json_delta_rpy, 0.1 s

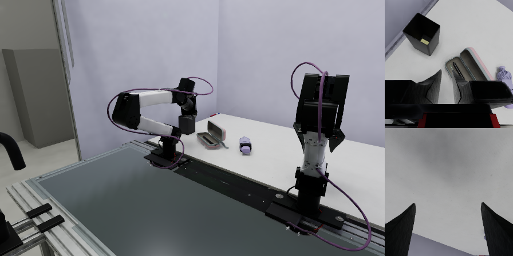R 214 -263 134, 40 21 -89, -66 74 -13, 93. L 224 352 144, 81 35 -47, 48 -85 19, 22. Camera -708 -440 511, 72 61 -34, 65 -76 0

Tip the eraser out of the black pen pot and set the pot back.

{"left": {"position": {"x": 1.8, "y": 8.1, "z": 0.3}, "rotation": {"roll": 1.0, "pitch": -1.2, "yaw": -1.6}, "grip": 0.23}}
